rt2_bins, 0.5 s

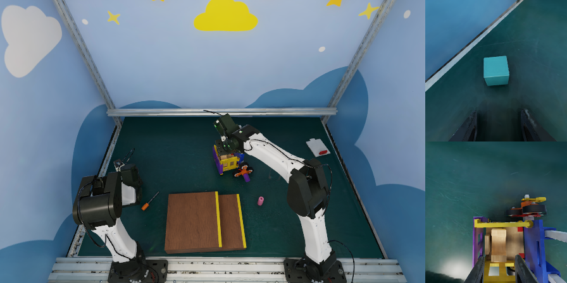R 438 -8 148, 50 15 -85, 27 -96 -1, 36. L 368 442 17, 64 51 -57, 60 -80 -5, 48. Camera -126 36 892, 63 1 -78, 0 -100 -1

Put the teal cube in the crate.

0 128 128 128 128 128 128 156 128 128 128 127 129 128 125
